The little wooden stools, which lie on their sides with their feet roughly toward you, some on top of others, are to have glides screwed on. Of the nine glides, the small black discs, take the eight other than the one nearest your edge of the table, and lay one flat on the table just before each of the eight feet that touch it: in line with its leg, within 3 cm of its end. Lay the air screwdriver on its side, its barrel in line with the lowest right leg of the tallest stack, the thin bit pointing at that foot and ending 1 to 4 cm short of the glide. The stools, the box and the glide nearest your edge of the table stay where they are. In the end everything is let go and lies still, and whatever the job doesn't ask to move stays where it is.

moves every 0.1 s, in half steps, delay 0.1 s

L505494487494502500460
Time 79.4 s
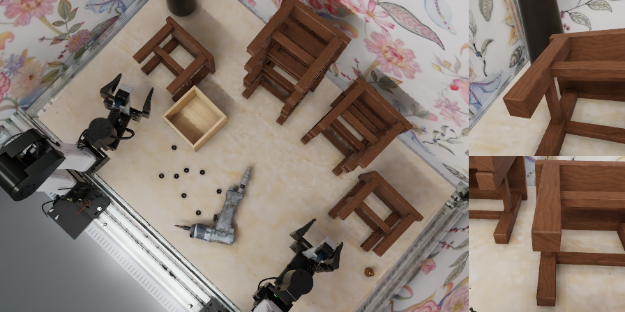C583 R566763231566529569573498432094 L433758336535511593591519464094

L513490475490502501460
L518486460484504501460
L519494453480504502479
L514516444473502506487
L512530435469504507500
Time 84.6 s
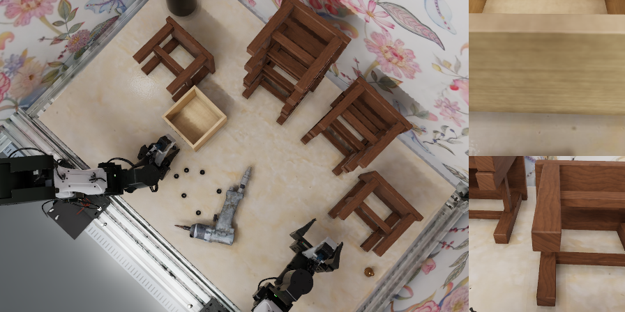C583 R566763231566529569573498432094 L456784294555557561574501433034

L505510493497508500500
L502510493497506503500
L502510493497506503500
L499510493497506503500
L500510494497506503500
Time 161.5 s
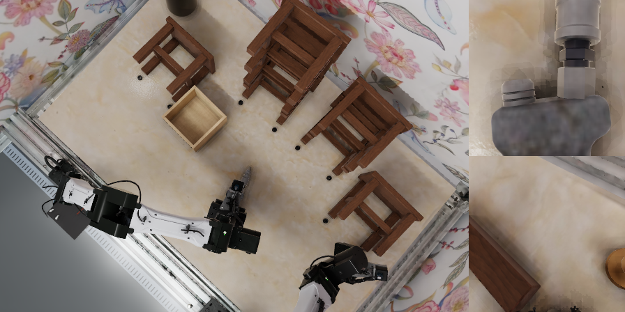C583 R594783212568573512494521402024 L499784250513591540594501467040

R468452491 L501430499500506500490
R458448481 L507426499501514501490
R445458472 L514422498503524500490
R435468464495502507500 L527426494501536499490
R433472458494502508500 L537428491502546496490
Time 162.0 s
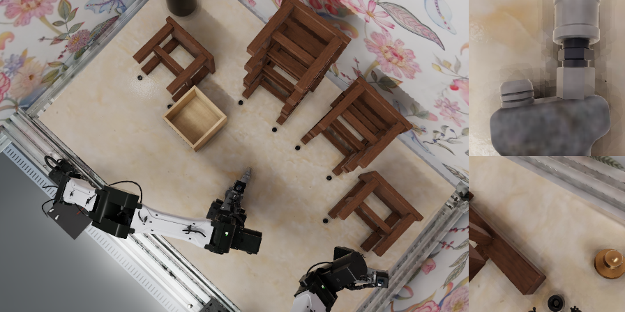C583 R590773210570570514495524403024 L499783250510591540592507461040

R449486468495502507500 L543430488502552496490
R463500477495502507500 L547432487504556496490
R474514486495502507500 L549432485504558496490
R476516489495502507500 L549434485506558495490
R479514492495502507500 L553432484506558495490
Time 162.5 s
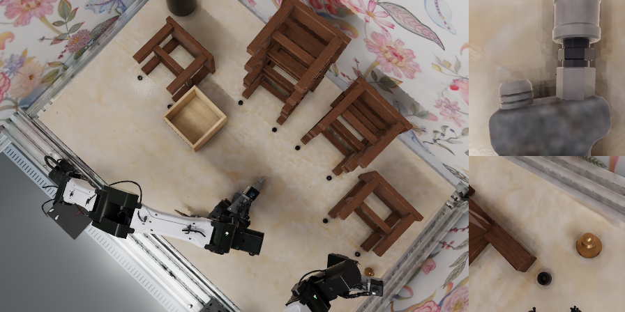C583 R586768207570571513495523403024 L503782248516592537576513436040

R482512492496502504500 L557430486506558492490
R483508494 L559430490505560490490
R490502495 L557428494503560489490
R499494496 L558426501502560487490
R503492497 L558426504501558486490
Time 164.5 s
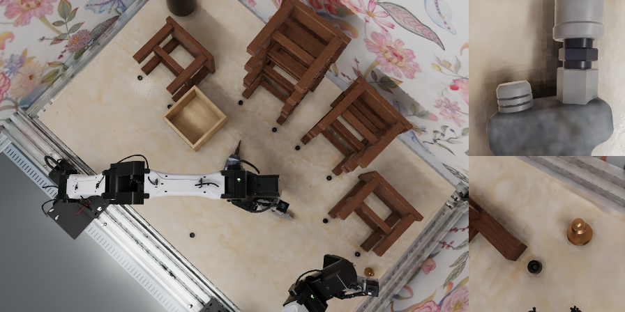C583 R583770205568572511494521402024 L519784256526596486455499411040

L542462502487554474490
L541462498488540475490
L540470493490530477490
L537476491490520477490
L536480489491516478490
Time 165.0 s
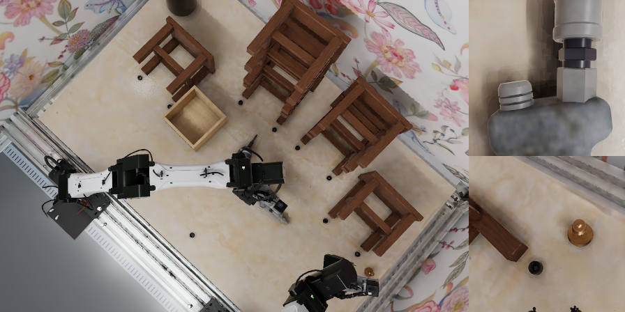C583 R583770205568572511494521402024 L520784259523595477436497423040

L536486489491512478490
L536492489490512480490
L536496489490510480490
L536496489490510480490
L534496490490508480490
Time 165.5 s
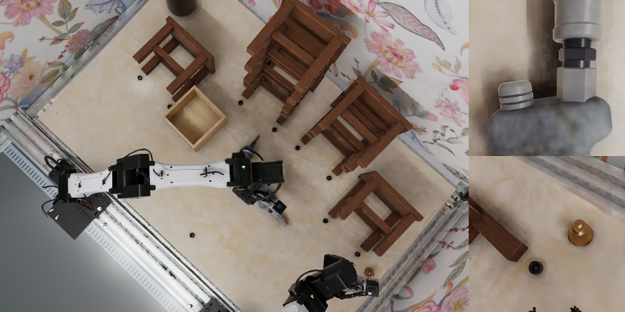C583 R583770205568572511494521402024 L520784259523594476434498425040

L534496490490508480490
L534496490491508481490
L534496490491508481490
L534496490491508481490
L534496490491508481490
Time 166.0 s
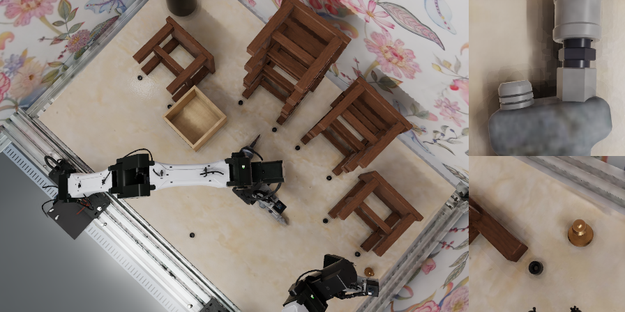C583 R583770205568572511494521402024 L520784258524594476433498426040

L534496490492508483490
L533496489492506483490
L532496490494504484490
L529496490494504487490
L522496491496502490490
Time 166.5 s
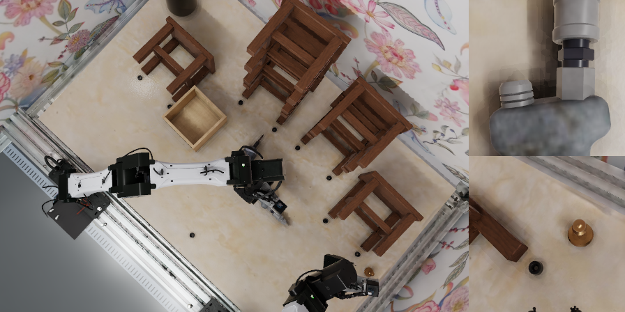C583 R583770205568572511494521402024 L522784258527592473431499427040

L513496491497502494490
L506496495
L499496496
L497496497
L497496497
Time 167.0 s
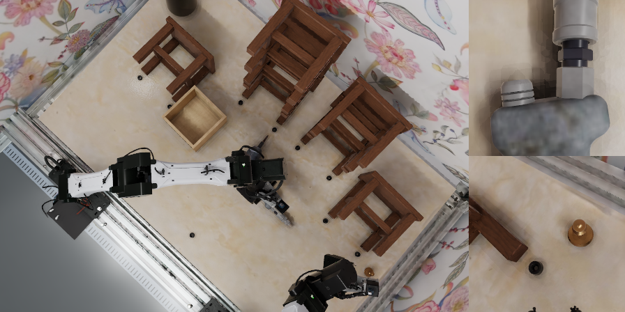C583 R583770205568572511494521402024 L525784258531591472431501428040

L497496500
L497496500
L497496500
L497496500
L497496500
L497496500
L497496500
L497498500499498501527
L499500501500500500527
L499500501500500500525
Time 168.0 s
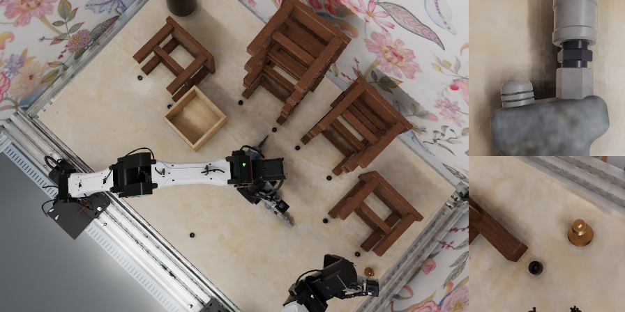C583 R583770205568572511494521402024 L525784258531590471430501428053

L494502505
L491504508504498504500
L488504508505498506500
L490504509505498506500
L488504508507498505500
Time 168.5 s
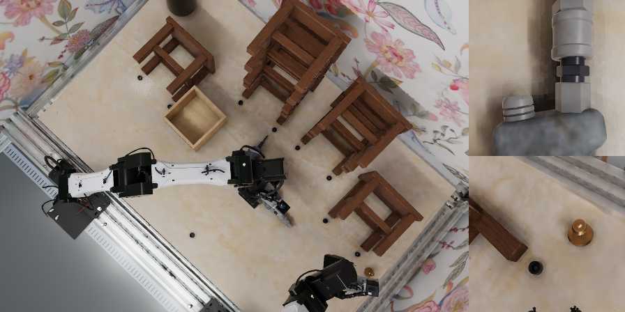C583 R583770205568572511494521402024 L526783257533589468430500429066

L490504509507498505500
L491504508507498505500
L493502507
L496500504
hold
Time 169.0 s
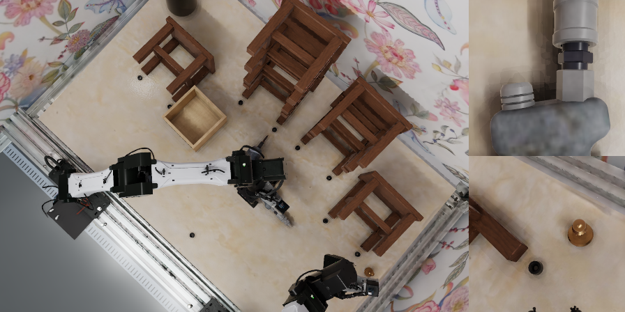C583 R583770205568572511494521402024 L525784258531591471430501428066

hold
L501496499
L501496499
L503496500
L503496500
L501496499
L503496497
L501496499
L498484504
L494470505
L487450512
L478430514
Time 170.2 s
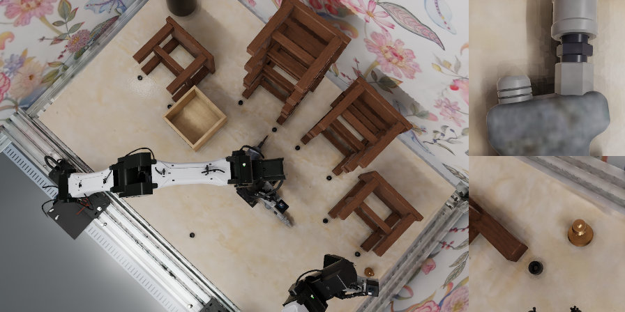C583 R583770205568572511494521402024 L524784258529591472431500428066

L479414516
L484404518
L495420507
L503444494
L506464486
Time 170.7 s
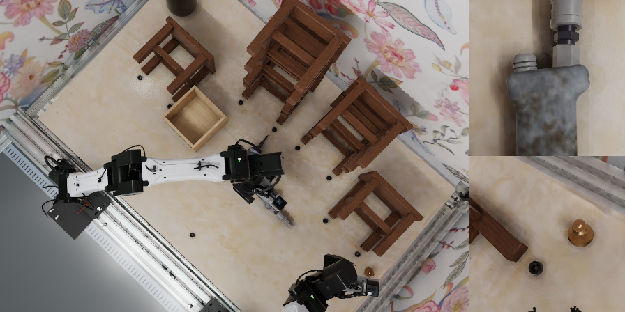C583 R583770206568572511494521402024 L522775261530591472431501428066

L505476485
L508486485
L507496481
L504508480498500507500
L497520484498500510500
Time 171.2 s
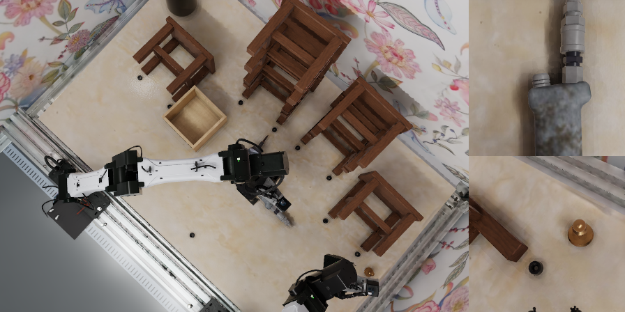C583 R583770206568572511494521402024 L525768260534590473430504428066

L492524491498498510500
L490520495498498510500
L493516495498498507500
L494516497498498507500
L496514496
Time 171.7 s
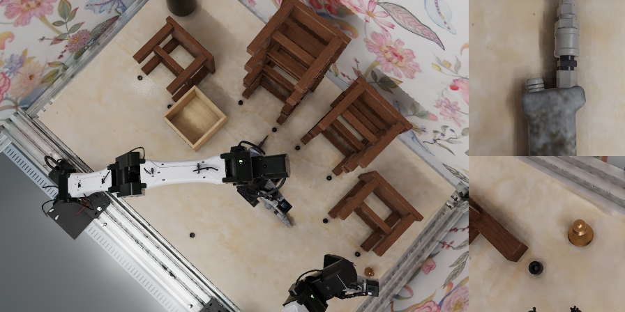C583 R583770206568572511494521402024 L525769259532591472430502428066

L497510497
L500504497
hold
hold
hold
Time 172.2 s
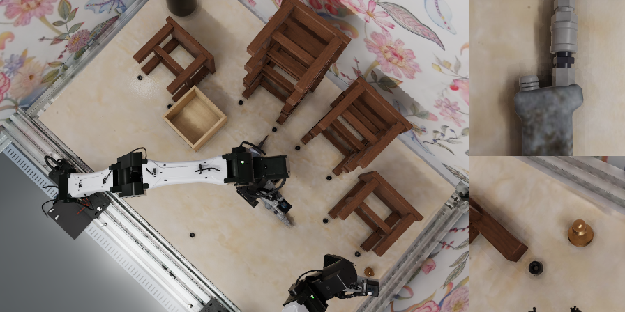C583 R583770206568572511494521402024 L524771258530591472431500428066

hold
hold
hold
hold
hold
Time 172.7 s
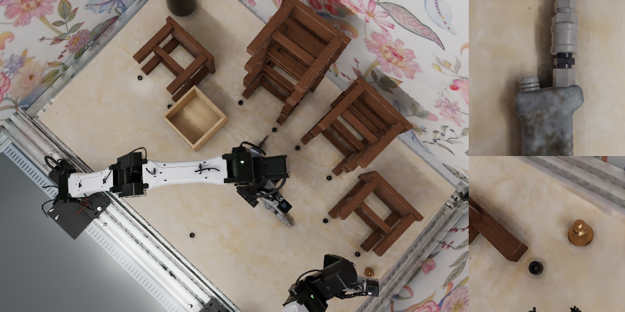C583 R583770206568572511494521402024 L524771258530591472431501428066

hold
hold
hold
hold
hold
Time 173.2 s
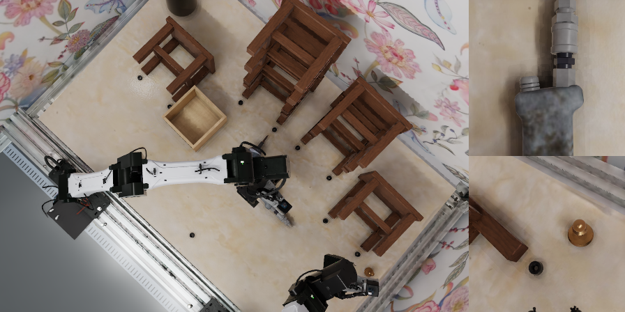C583 R583770206568572511494521402024 L524771258530591472431501428066

hold
hold
hold
hold
hold
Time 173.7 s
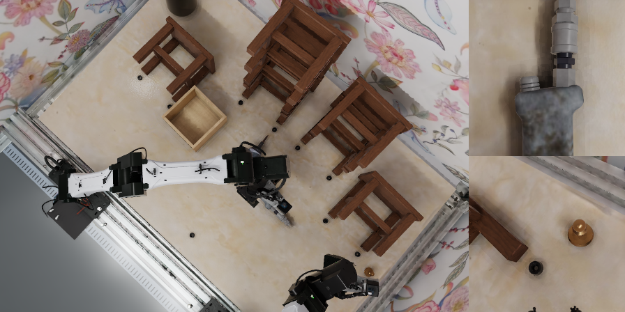C583 R583770206568572511494521402024 L524771258530591472431501428066

done
